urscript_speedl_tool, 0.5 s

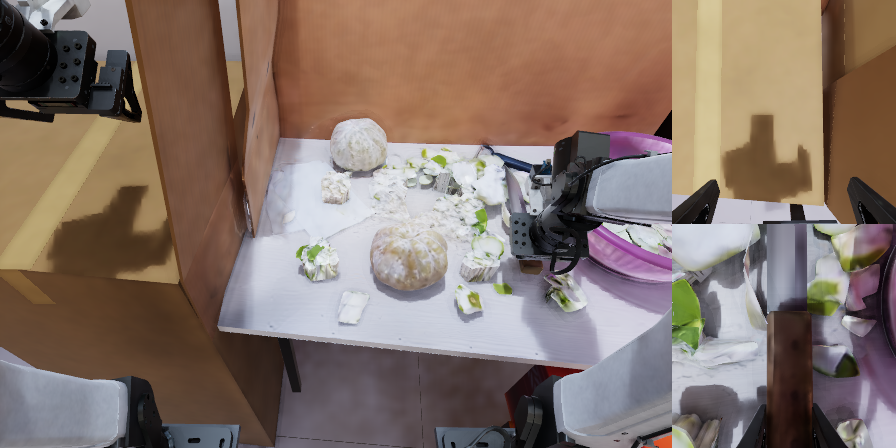R 323 526 388, 15 92 36, 98 -10 -15, 31. L -268 245 366, 0 88 48, 100 1 -2, 95. Camera 568, 0 76 64, 100 0 0

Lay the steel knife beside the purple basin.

speedl(in_tool([0.057, 0.030, -0.240, -0.04, 0.00, 0.10]), a=5) # right
rq_move(255) # right
speedl(in_tool([0.000, 0.000, 0.000, 0.00, 0.00, 0.00]), a=5) # left
rq_move(0) # left
